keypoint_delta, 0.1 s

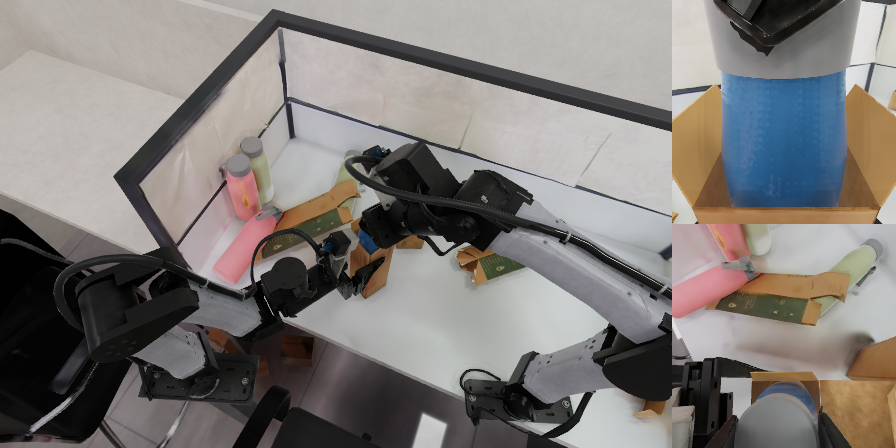R 69 582 385, -39 78 48, 82 6 56, 43. L 64 678 378, 81 2 58, 58 -1 -81, 62. Camera 845, 0 84 54, 100 0 0

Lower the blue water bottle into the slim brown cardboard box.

R495529502521515496513506492 L501500499497502501504501495
